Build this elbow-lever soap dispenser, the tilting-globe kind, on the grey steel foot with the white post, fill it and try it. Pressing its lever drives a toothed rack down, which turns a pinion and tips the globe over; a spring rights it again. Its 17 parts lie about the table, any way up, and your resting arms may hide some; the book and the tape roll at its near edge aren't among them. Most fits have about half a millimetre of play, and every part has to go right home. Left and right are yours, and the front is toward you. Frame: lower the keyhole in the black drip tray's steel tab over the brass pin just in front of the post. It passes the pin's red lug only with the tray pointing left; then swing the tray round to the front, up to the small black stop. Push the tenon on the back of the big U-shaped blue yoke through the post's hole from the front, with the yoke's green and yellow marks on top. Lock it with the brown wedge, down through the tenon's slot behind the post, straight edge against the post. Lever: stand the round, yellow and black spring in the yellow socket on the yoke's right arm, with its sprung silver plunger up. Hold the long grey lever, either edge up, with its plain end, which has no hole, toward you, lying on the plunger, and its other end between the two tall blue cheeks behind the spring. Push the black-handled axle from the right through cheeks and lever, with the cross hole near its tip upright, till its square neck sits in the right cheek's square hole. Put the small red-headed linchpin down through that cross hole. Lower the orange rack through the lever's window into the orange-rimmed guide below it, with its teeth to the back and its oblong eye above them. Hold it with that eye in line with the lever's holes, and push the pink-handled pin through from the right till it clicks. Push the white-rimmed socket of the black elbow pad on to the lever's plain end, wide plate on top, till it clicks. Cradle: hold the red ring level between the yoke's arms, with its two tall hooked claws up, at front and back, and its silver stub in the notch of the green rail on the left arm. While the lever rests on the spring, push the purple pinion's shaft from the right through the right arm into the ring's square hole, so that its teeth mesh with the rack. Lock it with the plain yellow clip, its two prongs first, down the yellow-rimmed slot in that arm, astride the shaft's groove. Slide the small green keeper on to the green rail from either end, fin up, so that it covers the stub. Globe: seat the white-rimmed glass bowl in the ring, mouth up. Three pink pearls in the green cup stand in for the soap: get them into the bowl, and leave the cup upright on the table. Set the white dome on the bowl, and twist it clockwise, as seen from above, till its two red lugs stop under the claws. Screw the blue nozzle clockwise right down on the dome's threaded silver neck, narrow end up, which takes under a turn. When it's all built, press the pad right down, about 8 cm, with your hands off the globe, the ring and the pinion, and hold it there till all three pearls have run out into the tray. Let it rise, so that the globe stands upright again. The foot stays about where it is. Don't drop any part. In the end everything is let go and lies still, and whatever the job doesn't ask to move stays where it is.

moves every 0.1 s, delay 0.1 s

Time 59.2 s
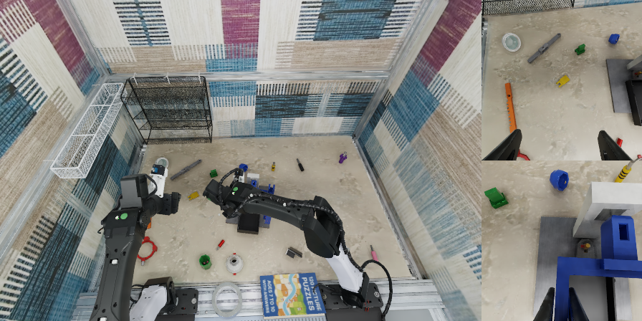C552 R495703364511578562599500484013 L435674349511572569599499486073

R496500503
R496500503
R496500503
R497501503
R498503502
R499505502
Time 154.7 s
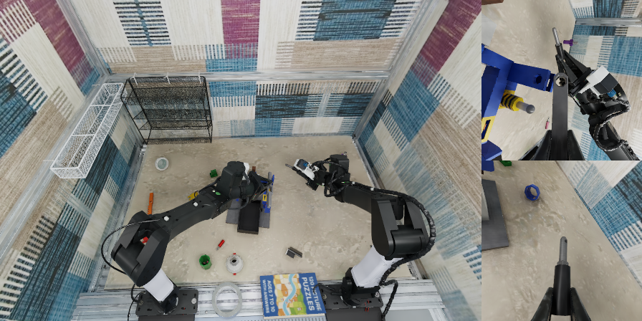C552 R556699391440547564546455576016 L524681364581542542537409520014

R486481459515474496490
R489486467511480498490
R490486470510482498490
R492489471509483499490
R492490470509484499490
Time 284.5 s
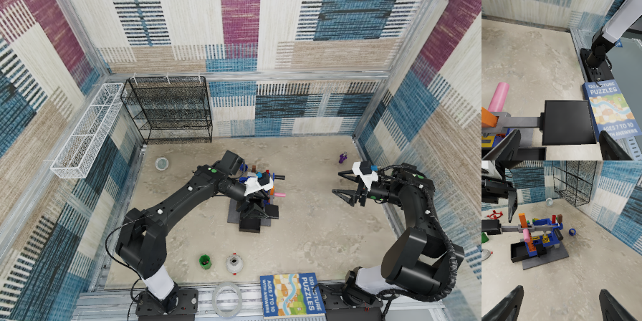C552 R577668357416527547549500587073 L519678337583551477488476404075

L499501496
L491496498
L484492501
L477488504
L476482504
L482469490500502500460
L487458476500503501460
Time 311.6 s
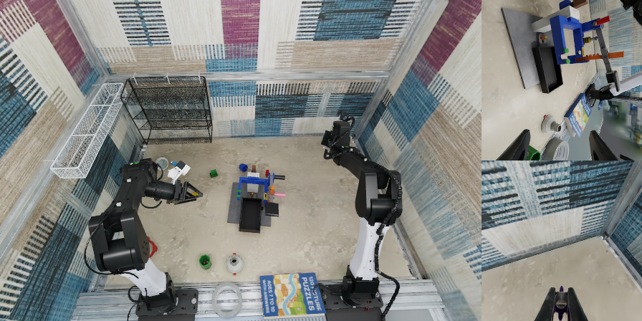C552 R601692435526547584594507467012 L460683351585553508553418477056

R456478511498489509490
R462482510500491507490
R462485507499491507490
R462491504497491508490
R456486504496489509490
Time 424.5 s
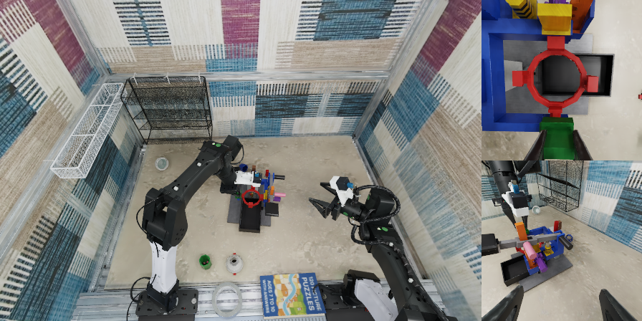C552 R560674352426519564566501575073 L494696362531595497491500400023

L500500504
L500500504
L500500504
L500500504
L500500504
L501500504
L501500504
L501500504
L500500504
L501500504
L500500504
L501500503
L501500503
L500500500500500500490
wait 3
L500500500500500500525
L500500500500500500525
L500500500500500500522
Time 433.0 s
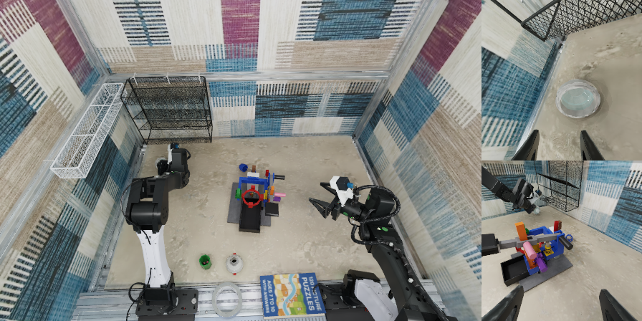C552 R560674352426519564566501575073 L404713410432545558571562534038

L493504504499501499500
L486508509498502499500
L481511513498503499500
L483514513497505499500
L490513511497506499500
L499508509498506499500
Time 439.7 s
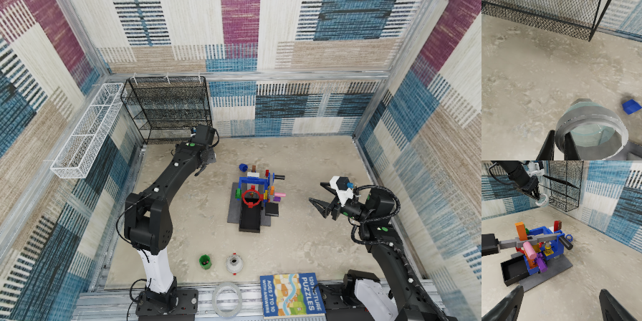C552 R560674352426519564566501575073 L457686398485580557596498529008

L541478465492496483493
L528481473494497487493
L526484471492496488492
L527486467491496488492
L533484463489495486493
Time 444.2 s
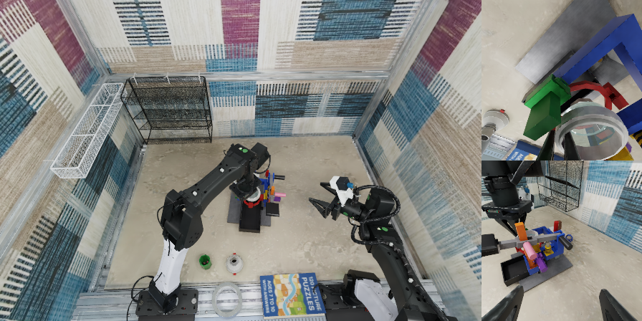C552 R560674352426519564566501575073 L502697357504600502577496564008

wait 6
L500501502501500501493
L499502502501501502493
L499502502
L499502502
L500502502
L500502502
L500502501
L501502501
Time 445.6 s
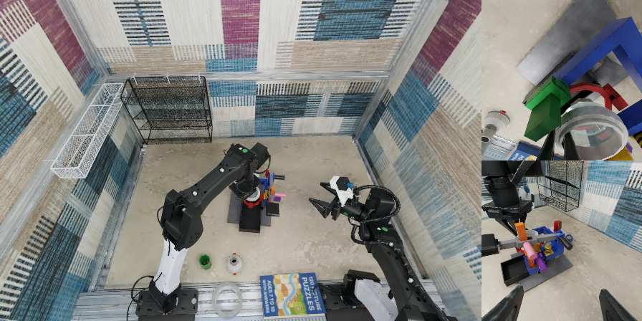C552 R560674352426519564566501575073 L501697357503600503577496563008

L501502500
L501502500
L501503500
L501503500
L500503500
L500503500
L500503500
L500503500
L500503500
L500502500
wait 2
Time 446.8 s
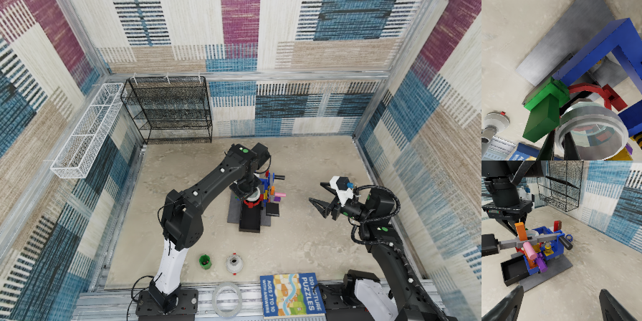C552 R560674352426519564566501575073 L501697358502600503578496563008

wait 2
L500502500499500501493
L500504500
L500506500498500503493
L499506499498500503493
L499506499498500503493
L498505497498500503493
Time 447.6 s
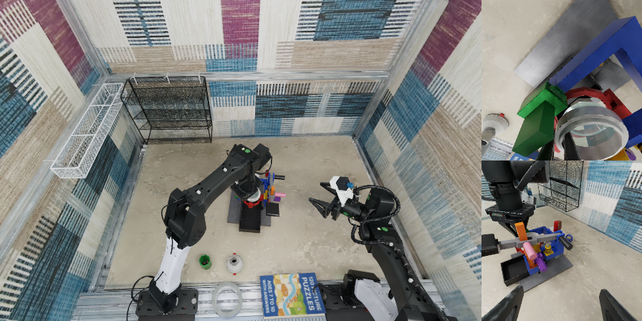C552 R560674352426519564566501575073 L502699358500600502578499563008

L498505498498499503493
L498506498498499503493
L498506498498499503493
L498507498498499503493
L498507498
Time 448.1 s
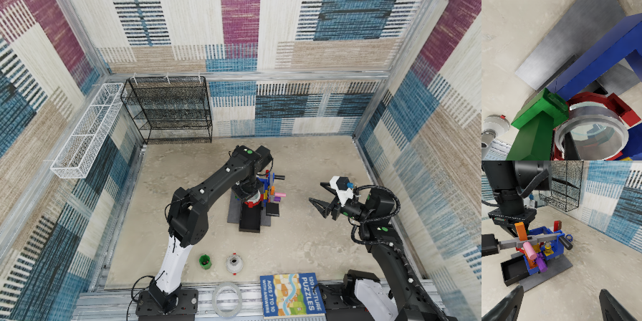C552 R560674352426519564566501575073 L502702358497600499578502563008

L498507499
L498507499
L499507499
L498507499
L498507499
L498507499
L498507499
L499507499
L500500500500500500493
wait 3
L500500500500500500520
L500500500500500500520
L499500499500500500516
L494500496498500502500
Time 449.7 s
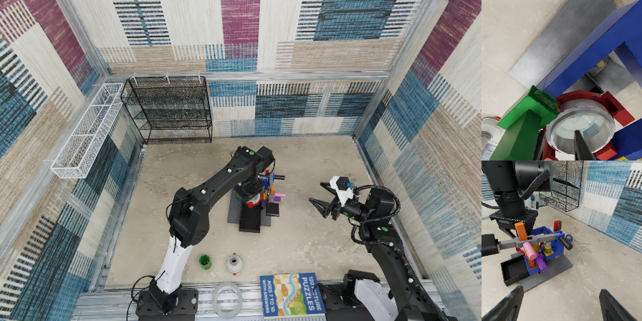C552 R560674352426519564566501575073 L504702358499600501579500562027

L494500497
L496498498
L497498500
L498498500
L499488501
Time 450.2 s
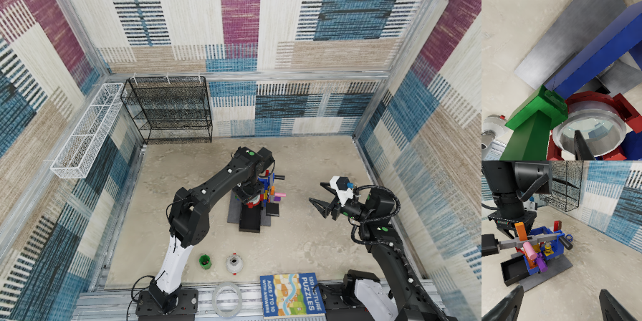C552 R560674352426519564566501575073 L502703357497600499578503562027

L500478501
L502469501
L502465501
L500477498
L499489496
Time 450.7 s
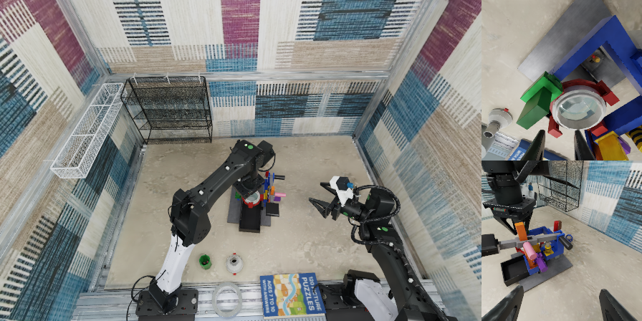C552 R560674352426519564566501575073 L503694358498600501578500562027

L498499496497500502500
hold
L502499500
L502497500
L501496499
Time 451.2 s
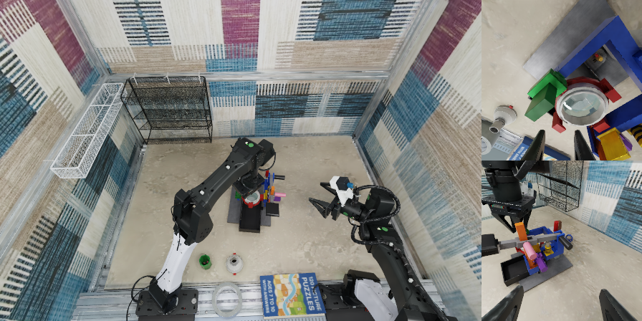C552 R560674352426519564566501575073 L502693358496600499578503562027

L501498499
L499500497
L499501497
L499501496
L499500496
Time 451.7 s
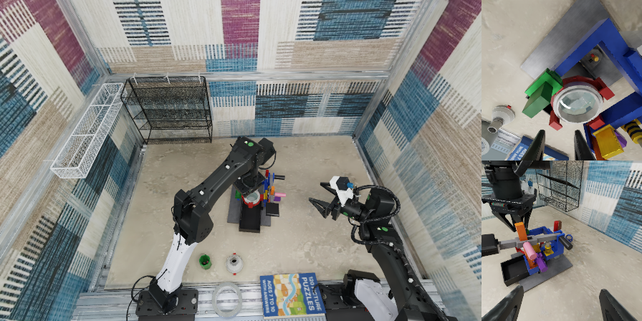C552 R560674352426519564566501575073 L503692358498600500578502562027

L499500496
L498500497
L498500497
L498500497
L498500496
L498500497
L498500497
L498500497
L498500497
L498500497
L498500497
L498500497
L498500497
L491488493500501499500
L483476488502502497500
L473466480503504494540
L465454477505506491540
L464464479504508490522
L466482482501510491500
L469503483496512494500
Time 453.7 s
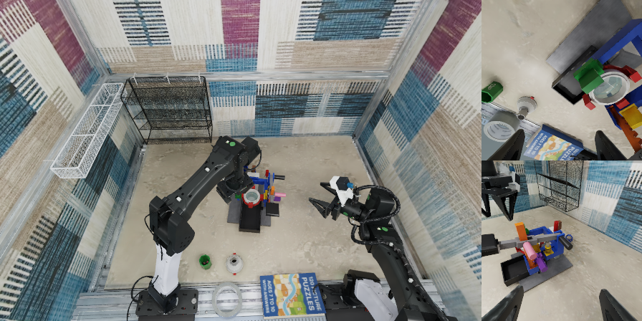C552 R560674352426519564566501575073 L488682347501600496581501559067

L483508493498510494500
L487512495498510493500
L487513492498510491500
L482517489497511490500
L489511497501509490500
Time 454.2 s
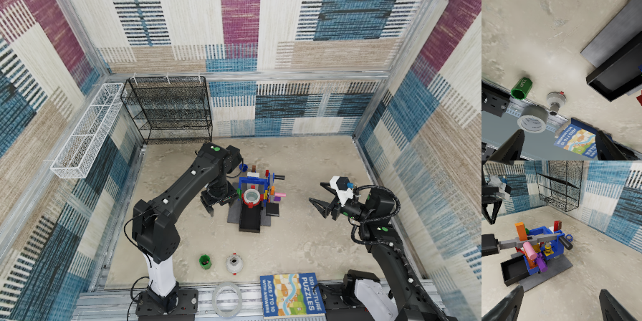C552 R560674352426519564566501575073 L476689337499597477585513551067

L493513498502509489500
L493517496502509488500
L488523490499509488500
L494518500503507488500
L497519501504507487500
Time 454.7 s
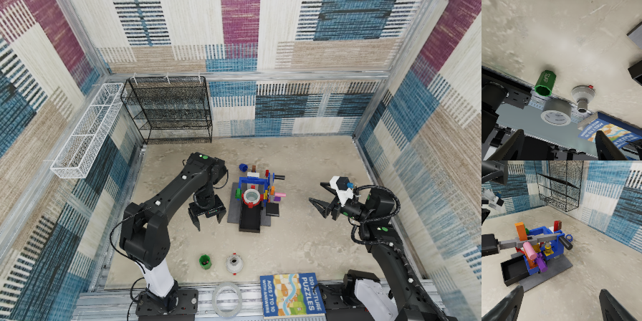C552 R560674352426519564566501575073 L468694327500593462589517543067

L498522498504507485500
L493527490502506485500
L498522499505505486500
L501522501507505486500
L504523503509505486500
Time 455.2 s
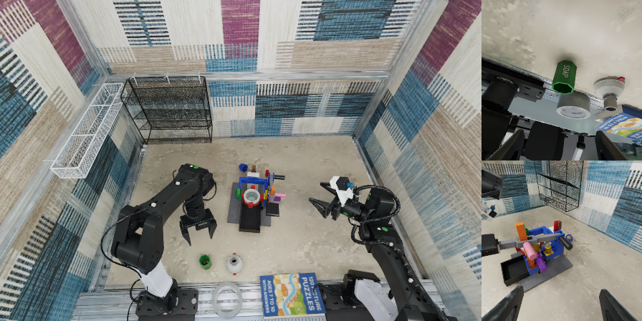C552 R560674352426519564566501575073 L462700316505586449592516537067

L502525500508504487500
L503523503509503488500
L505520509511502489500
L508520512512501490500
L509520513513501491500
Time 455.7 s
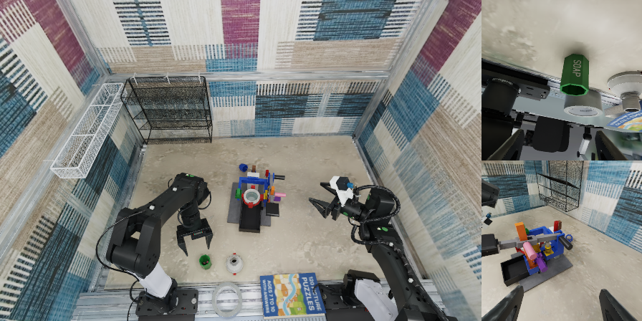C552 R560674352426519564566501575073 L459704309509582443594512533067

L509520514513501492500
L509520515513501492500
L510520515513500493500
L510520515513500493500
L510519515513501493500
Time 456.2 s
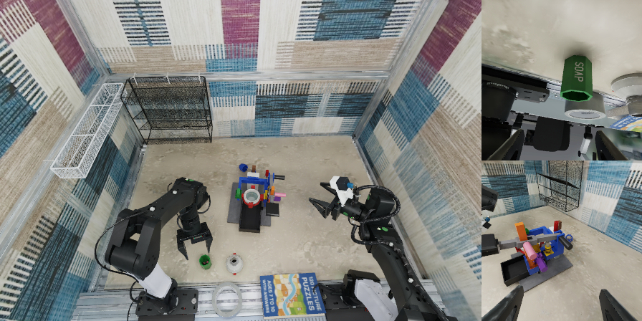C552 R560674352426519564566501575073 L459708307511581443594511533068

L510516517513500493500
L509514518513500493500
L509513518513500494500
L509512518513501494500
L509512517513501494500
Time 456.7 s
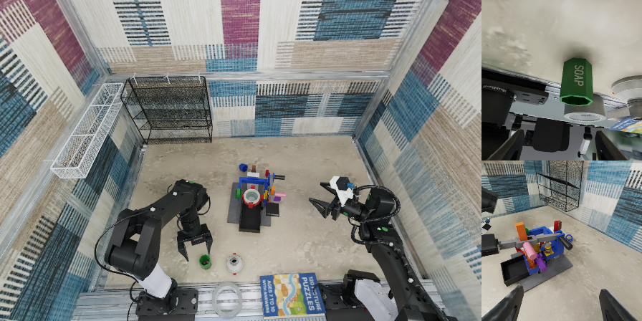C552 R560674352426519564566501575073 L459709307512581443594510533068

L508512517513500494500
L508511517512500494500
L508510517510501495500
L507509515508501496500
L505507512506500498500
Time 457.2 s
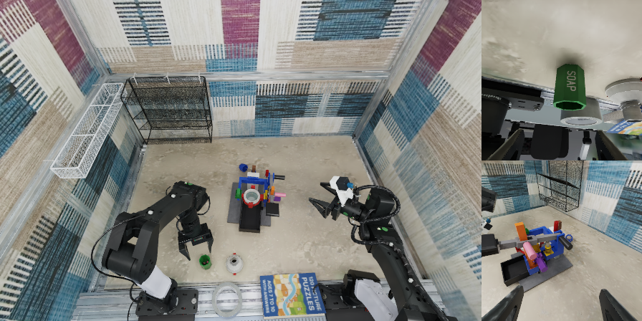C552 R560674352426519564566501575073 L461711308515584449594504534068

L503505508504500499500
L502503505
L501502502
hold
hold
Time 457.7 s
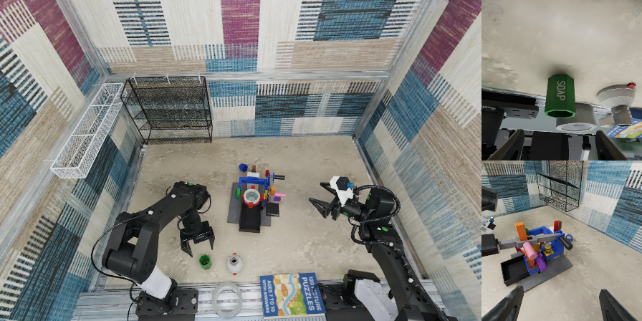C552 R560674352426519564566501575073 L462712311516587453594501534068

hold
hold
hold
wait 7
L500506495
L501513491499501500500
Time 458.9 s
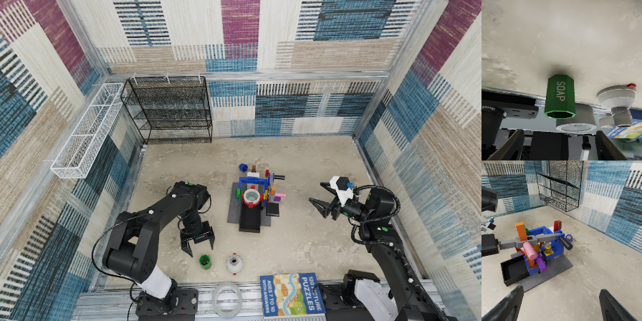C552 R560674352426519564566501575073 L462712311516587453594501534068

L502519489
L504519493501502499500
L505515499502501498500
L505510503503500498500
L504506504503499498500
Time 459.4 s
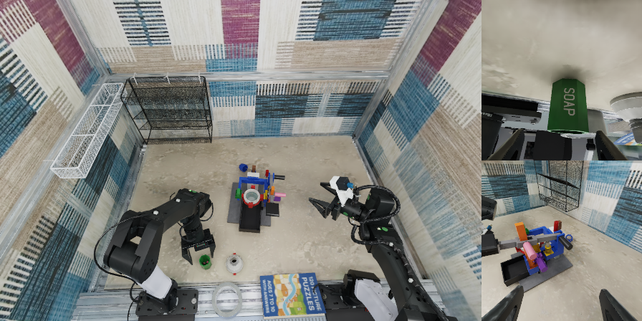C552 R560674352426519564566501575073 L462718306513585449595504531068

L504507502502499498500
L504509499
L505510498
L505507500
L505507501502499498500
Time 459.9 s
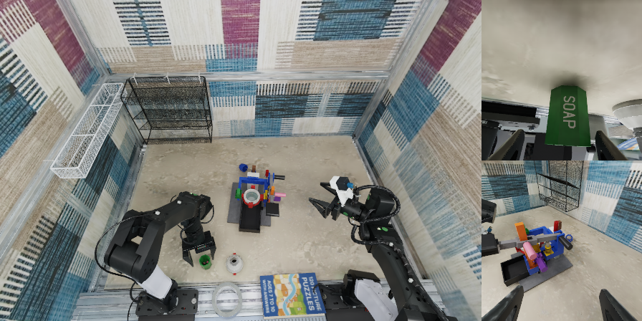C552 R560674352426519564566501575073 L462720305513585450595504531068

L505508501502499498500
L504509499
L504509499
L504506501
L504504502
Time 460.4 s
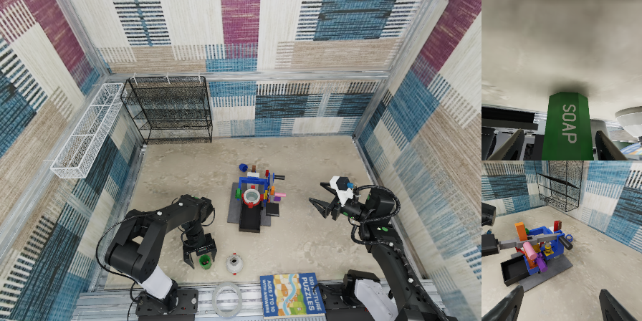C552 R560674352426519564566501575073 L462723304513585450595504531068

L504502503
L504502503
L503502502
L503502502
L502501502
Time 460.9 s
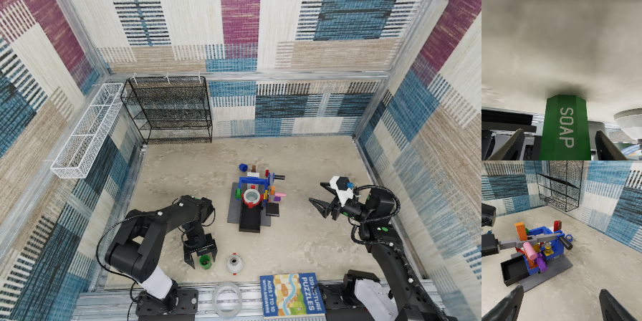C552 R560674352426519564566501575073 L463723304514586451595503532068

L502501501
hold
hold
hold
hold
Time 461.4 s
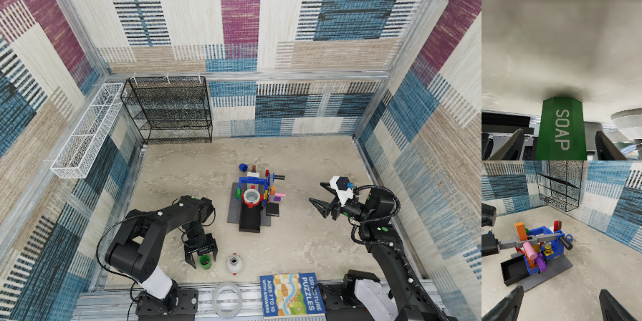C552 R560674352426519564566501575073 L463724304515586451595501532068

L499500500500500500460
L500500500500500500460
L500499500500500500460
L500499500500500500463
L499500500500500500463
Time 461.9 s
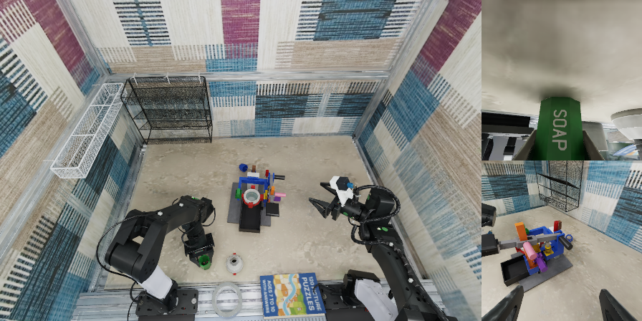C552 R560674352426519564566501575073 L464724304516586451595501532037

L499500500500500500463
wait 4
L500491500
L500483501
L501474503501501500490
L503467508503502500490
L506461521508505500490
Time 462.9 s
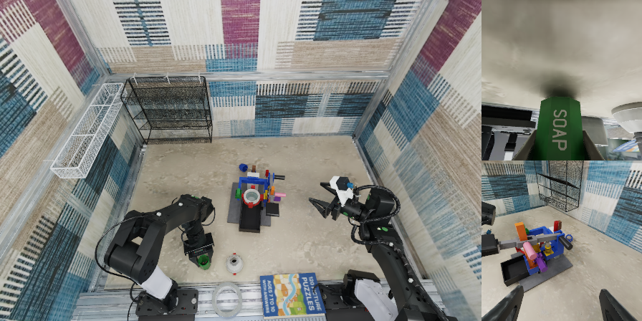C552 R560674352426519564566501575073 L464721304515586451595502532037

L509458530512508501490
L511455539516511502490
L512454543519513503490
L512454544521514505490
L512456543521514506490
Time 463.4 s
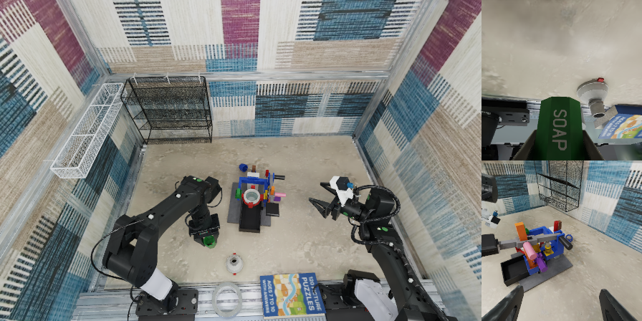C552 R560674352426519564566501575073 L470705319513593467597495523037

L512457542521513506490
L513457542522513506490
L514455541524512505490
L516453541525512505490
L518453541526511504490
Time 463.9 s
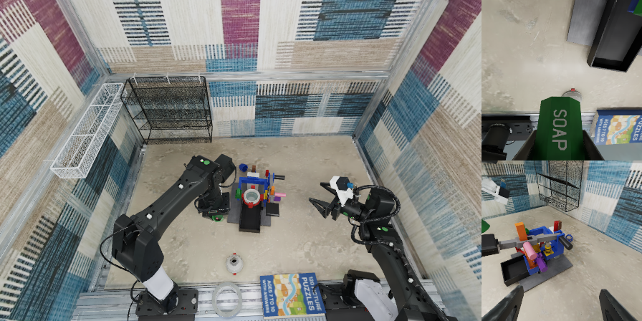C552 R560674352426519564566501575073 L479686336507600494600494504037

L520453543527510503490
L523457544528509503490
L527459546529508502490
L530472547526507502490
L532483548524505501490
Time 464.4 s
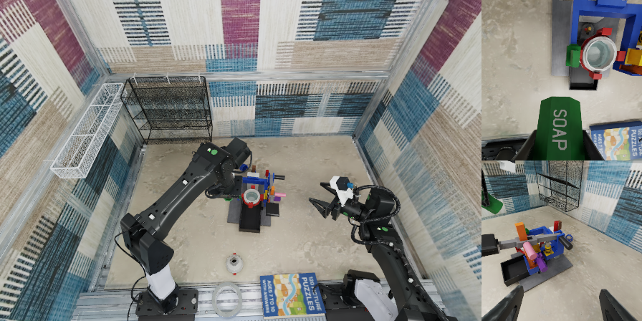C552 R560674352426519564566501575073 L489673349505598520599497490037

L532491549523504500490
L532500547520503498490
L533504546519502497490
L532507545518501496490
L530509540517501496490
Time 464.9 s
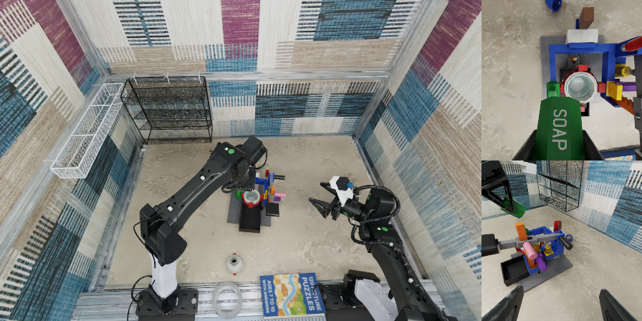C552 R560674352426519564566501575073 L497678359504595530599500486037

L526510535515501497490
L523507531514501497490
L520503529514501497490
L516498524512500497490
L513497521511500497490
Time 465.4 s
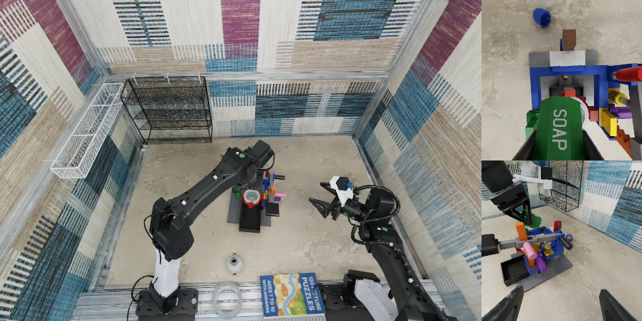C552 R560674352426519564566501575073 L504686366505593536599500485037

L511497519511500497490
L510498517510500497490
L509498516510500498490
L510495517510500497490
L510495517510500497490
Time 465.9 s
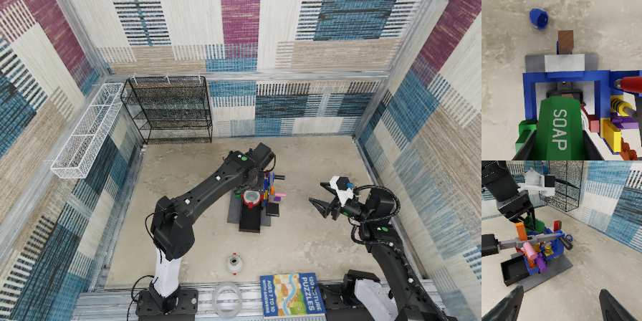C552 R560674352426519564566501575073 L505690367505593537599500485037

L509495516510500497490
L509493515510500498490
L508491515509500498490
L508488515510500498490
L508488515509500498490
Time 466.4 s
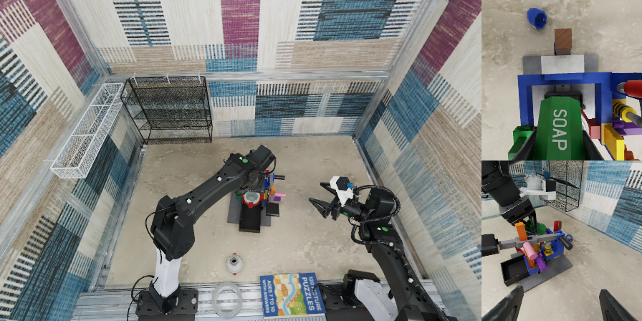C552 R560674352426519564566501575073 L505692368506592538599500485037

L508488514509500498490
L507488514509500498490
L507489513508500498490
L505491510506500498490
L503492507504500498490
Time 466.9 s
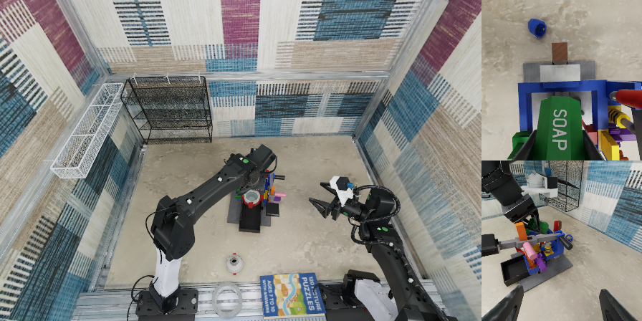C552 R560674352426519564566501575073 L507691370506590543599501485038

L502494504
L502495502
L501496500
L501497500
L500498500
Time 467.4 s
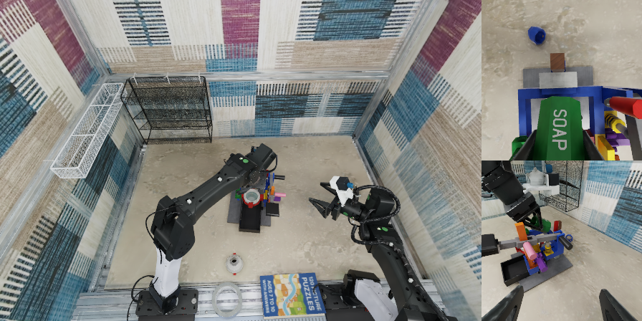C552 R560674352426519564566501575073 L507690372507589545599500485038

L500498500
L500498499
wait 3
L500503499507500499490
L500506499515500498490
L499506498521500497490
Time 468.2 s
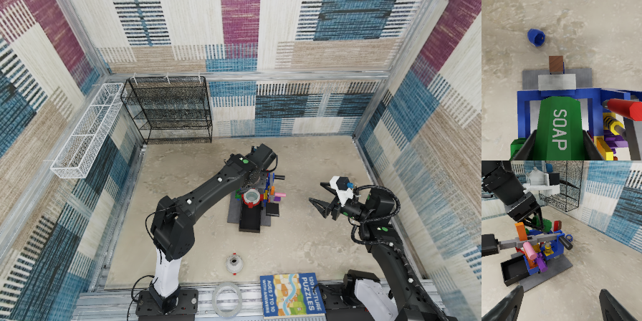C552 R560674352426519564566501575073 L507692371507587548599501484038

L501498502525500495490
L504488509528499493490
L504486512528499492490
L503488511526498493490
L502489509524499493490
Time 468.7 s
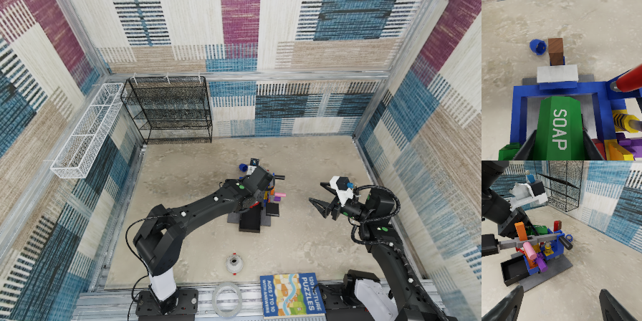C552 R560674352426519564566501575073 L507696369510574566599502483038

L502487508522499494490
L502486507521499494490
L502485506520498494490
L500486504519498494490
L499486503518499494490
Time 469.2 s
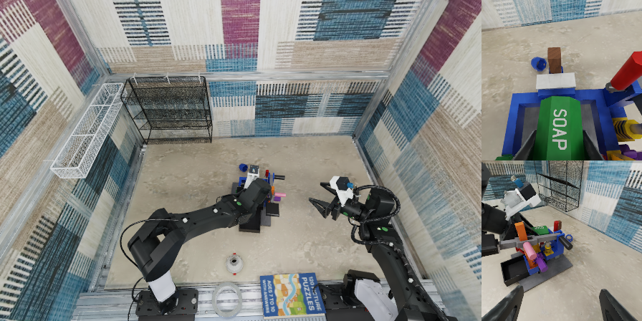C552 R560674352426519564566501575073 L508697371513558580599502483038

L499484503517499494490
L499483503516499494490
L499483502515499495490
L498484500515499495490
L498485499515499495490
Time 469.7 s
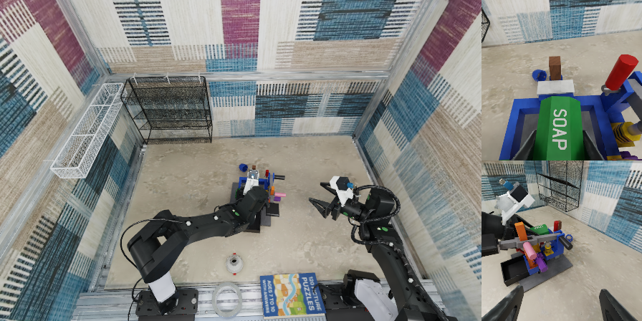C552 R560674352426519564566501575073 L508696371514545588599502483038

L498486499514499495490
L498487500514499495490
L498488500514499496490
L497492499513499496490
L498496499510499497490
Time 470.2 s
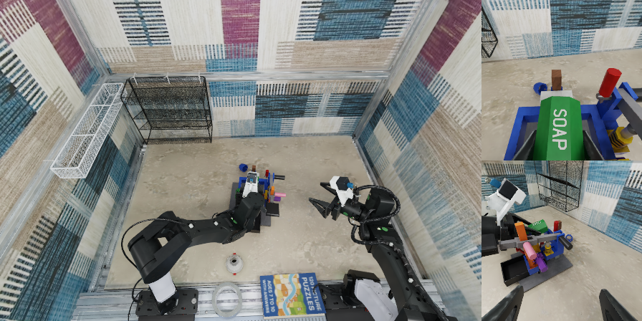C552 R560674352426519564566501575073 L508692371516531594599500483038

L498500499506500499490
L499502499504500499490
L498504498
L498506498
L498507498
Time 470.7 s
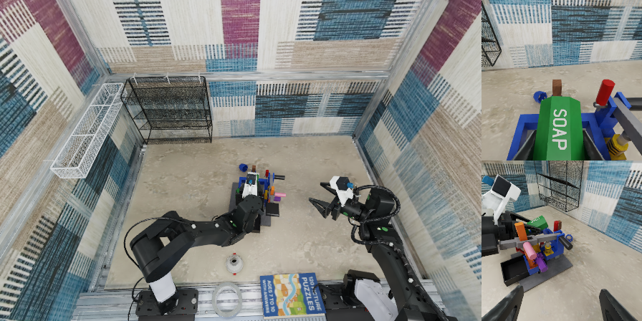C552 R560674352426519564566501575073 L508690371516523596599499484038

L500504499
hold
hold
hold
L499502499
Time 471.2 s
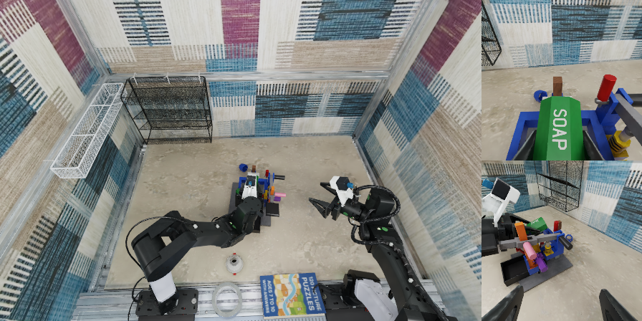C552 R560674352426519564566501575073 L508691371516523596599499484038

L500502500
L500502500
hold
hold
hold
